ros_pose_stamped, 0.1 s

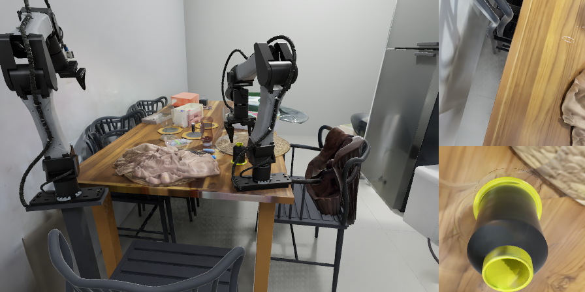R 181 -279 108, -6 -1 -100, 17 -98 0, 78. L 271 347 314, 46 -1 -89, 0 -100 2, 93. Camera -727 -57 451, 92 -14 -37, -15 -99 0
right_pose: {position: {x: 0.1809, y: -0.2790, z: 0.1080}, orientation: {x: 0.996, y: 0.087, z: -0.031, w: 0.004}}
right_gripper: {position: 0.0783}
left_pose: {position: {x: 0.2706, y: 0.3473, z: 0.3138}, orientation: {x: 0.971, y: 0.001, z: 0.238, w: 0.008}}
left_gripper: {position: 0.0932}

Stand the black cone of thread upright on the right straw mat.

right_pose: {position: {x: 0.1950, y: -0.2764, z: 0.0751}, orientation: {x: 0.997, y: 0.083, z: -0.008, w: 0.000}}
left_pose: {position: {x: 0.2705, y: 0.3472, z: 0.3138}, orientation: {x: 0.971, y: 0.001, z: 0.238, w: 0.008}}
